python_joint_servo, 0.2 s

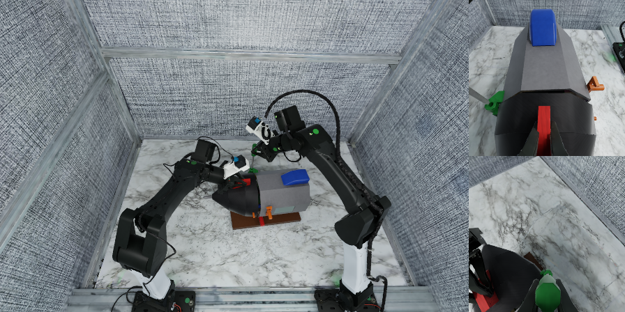R joints 29 118 131 -61 -18 -19, 434 -2 284, 39 57 -72, 82 -57 -1, 18. L joints -18 98 79 -36 53 49, 342 42 216, 7 -87 -49, -100 -8 0, 11. Camera -92 98 900, 63 -3 -78, -1 -100 3
right.servo_j([0.501, 2.068, 2.284, -1.071, -0.322, -0.338])
right.gripper.move(0.018)
left.servo_j([-0.323, 1.713, 1.378, -0.621, 0.923, 0.847])
left.gripper.move(0.011)

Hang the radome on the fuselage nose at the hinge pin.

right.servo_j([0.501, 2.060, 2.269, -1.060, -0.322, -0.338])
right.gripper.move(0.004)
left.gripper.move(0.000)
